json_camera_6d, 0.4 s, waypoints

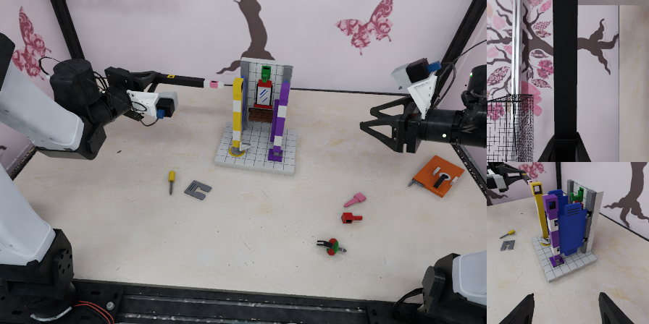R 251 -83 604, -78 -18 60, 59 -54 60, 59. L -200 -184 680, 49 -59 64, -3 72 69, 16. Camera 543, 3 -72 -69
{"right": {"position": [0.251, -0.083, 0.604], "rotation": [-0.217, -0.821, -0.527, 0.588, -0.541, 0.601], "gripper": 0.059}, "left": {"position": [-0.200, -0.184, 0.680], "rotation": [0.871, 0.356, -0.338, -0.028, 0.723, 0.691], "gripper": 0.016}}

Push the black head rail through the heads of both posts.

{"right": {"position": [0.251, -0.082, 0.605], "rotation": [-0.219, -0.824, -0.522, 0.598, -0.537, 0.596], "gripper": 0.060}, "left": {"position": [-0.189, -0.185, 0.680], "rotation": [0.871, 0.357, -0.337, -0.032, 0.726, 0.687], "gripper": 0.000}}
